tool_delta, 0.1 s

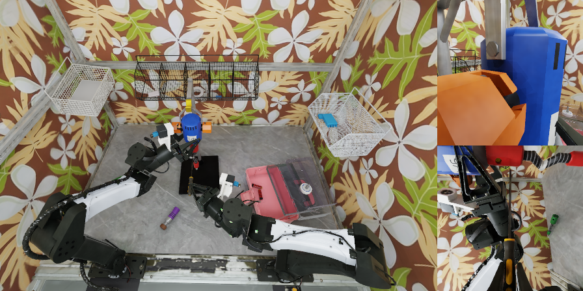R -81 579 308, -72 3 69, 3 100 -2, 12. L -88 519 478, 83 -29 48, 51 1 -86, 62. Camera 871, 0 77 64, 100 0 0

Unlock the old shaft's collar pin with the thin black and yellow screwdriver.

R504490496503496501488 L500500500500500500488
